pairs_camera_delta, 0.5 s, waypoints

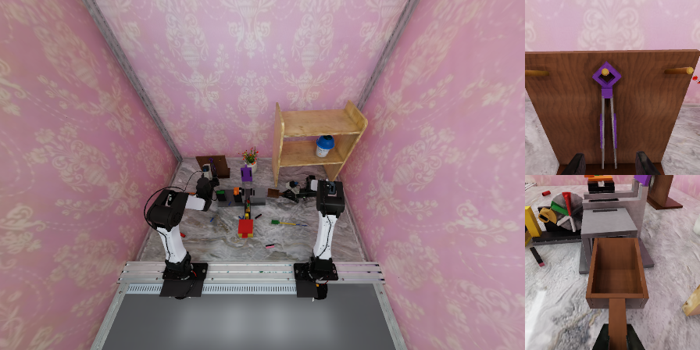R 129 122 984, -95 12 30, 9 -78 62, 12. L -312 -18 982, -8 -70 71, 100 -7 5, 41. Camera 898, 0 -62 -79

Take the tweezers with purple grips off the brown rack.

R: position x=-9 y=+6 z=+4 rotation rx=+0.0 ry=-1.0 rz=-1.1 grip=-11 | L: position x=-1 y=-8 z=+22 rotation rx=-0.9 ry=+1.0 rz=+1.3 grip=-5
